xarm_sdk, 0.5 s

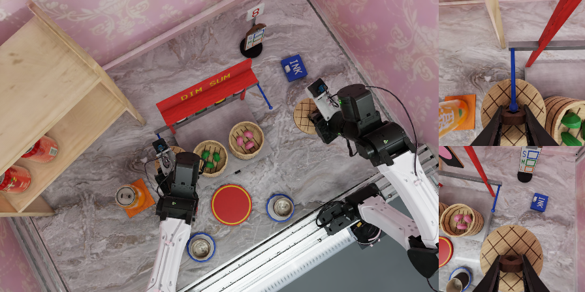R 275 -302 219, 56 7 -83, 13 -99 0, 30. L 373 82 120, 63 -4 -78, -6 -100 0, 30. Camera 186 39 1144, 15 -9 -98, -51 -86 0
right.set_servo_cartesian([274.9, -301.5, 218.9, 179.9, -34.1, 7.8])
right.set_gripper_position(272)
left.set_servo_cartesian([372.7, 82.0, 120.4, -179.9, -38.8, -3.5])
left.set_gripper_position(271)

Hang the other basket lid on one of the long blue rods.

right.set_servo_cartesian([274.7, -301.4, 218.7, 180.0, -34.1, 7.8])
right.set_gripper_position(144)
left.set_servo_cartesian([382.9, 79.5, 121.6, -180.3, -39.2, -2.9])
left.set_gripper_position(146)
